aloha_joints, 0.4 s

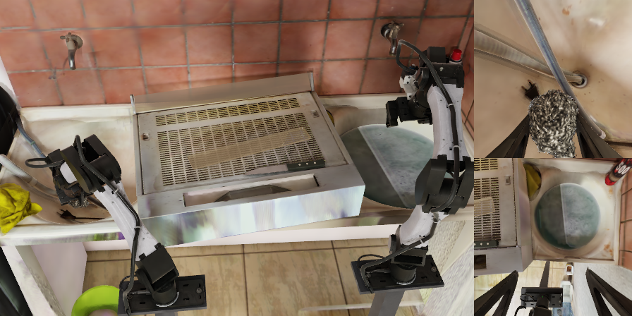R joints -13 77 98 -85 -5 -12, 270 -353 305, 46 -1 -89, 1 -100 1, 92. L joints 37 138 87 -8 10 12, 446 611 -66, 49 17 -85, 37 -93 3, 56. Camera -694 178 1149, 72 -6 -69, -10 -100 -1
[0.646, 2.415, 1.511, -0.145, 0.167, 0.212, 0.62, -0.218, 1.338, 1.707, -1.480, -0.089, -0.211, 1.00]

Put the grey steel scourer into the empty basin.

[0.669, 2.647, 1.636, -0.055, 0.135, 0.189, 0.50, -0.218, 1.338, 1.707, -1.480, -0.089, -0.211, 1.00]
